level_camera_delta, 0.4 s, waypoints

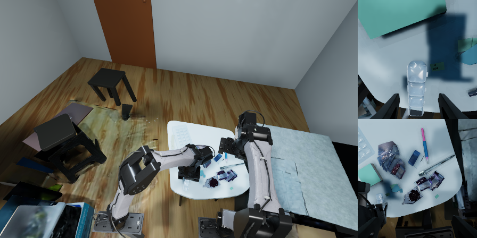R 252 646 364, 1 96 28, 96 7 -29, 92. L 71 842 327, -2 100 -1, 99 2 -14, 54. Camera 881, 2 76 65, 100 -3 0

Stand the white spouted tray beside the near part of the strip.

R493535493497531502500 L470436500500500500501
